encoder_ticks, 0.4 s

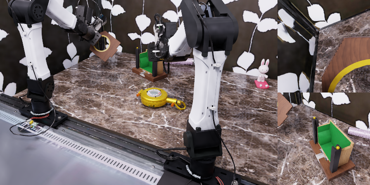R joints 40 95 52 25 -1 -1, 376 16 188, 72 62 -31, 65 -76 0, 30. L joints 8 90 54 11 -13 29, 461 404 175, 82 35 -45, 7 -85 -53, 11. Camera -500 -400 527, 76 44 -48, 49 -87 -1
2507,3130,2645,2331,2041,2038,30,2139,3077,2658,2171,1896,2379,11

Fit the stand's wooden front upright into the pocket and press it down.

2507,3130,2645,2331,2041,2038,30,2132,3054,2633,2238,1914,2402,0
